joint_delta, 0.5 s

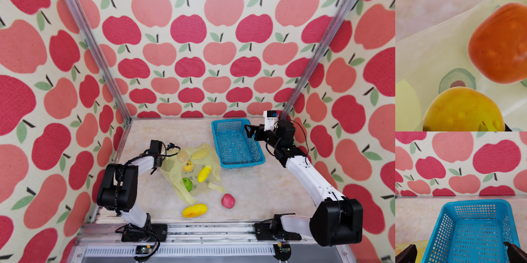R joints 4 75 56 -1 -17 11, 420 -227 283, 88 34 -33, 26 -93 -27, 94. L joints -6 95 47 -15 12 22, 353 232 38, 41 -26 -88, -52 -86 1, 63. Camera -115 58 891, 64 0 -77, -1 -100 -1

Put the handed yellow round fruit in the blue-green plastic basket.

R635516373750497518500 L493544781161705330459
